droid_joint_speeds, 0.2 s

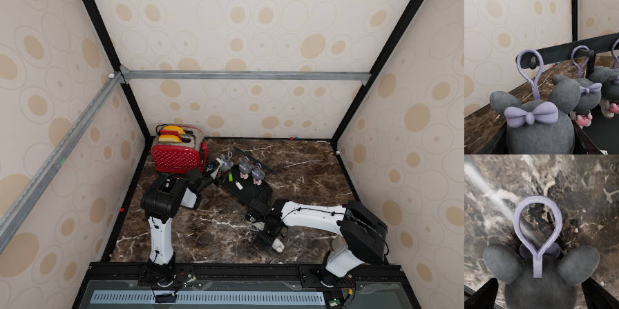R joints 57 93 52 -49 0 3, 141 -93 28, -1 -1 -100, 81 -59 0, 87. L joints -16 116 40 74 29 10, 433 93 133, 70 -71 -2, -70 -69 -17, 58. Camera -139 71 893, 65 -1 -76, 0 -100 2

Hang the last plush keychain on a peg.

[-0.01, -0.01, -0.01, 0.01, 0.00, 0.01, 0.15, -0.04, 0.11, 0.11, 0.02, -0.04, -0.01, 0.50]
